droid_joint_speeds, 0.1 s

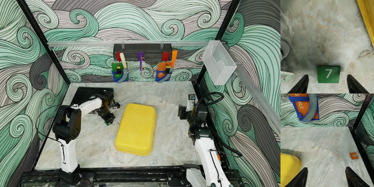R joints -6 55 40 -10 -5 -4, 339 -324 233, 91 0 -42, 1 -100 1, 62. L joints -20 118 85 -55 -1 25, 366 173 27, 3 -1 -100, -71 -70 -1, 63. Camera -126 -55 908, 64 0 -77, -1 -100 0

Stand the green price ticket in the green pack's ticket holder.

[0.00, 0.00, 0.00, 0.00, 0.00, 0.00, 0.31, 0.00, -0.02, -0.01, 0.00, 0.00, 0.00, 0.30]
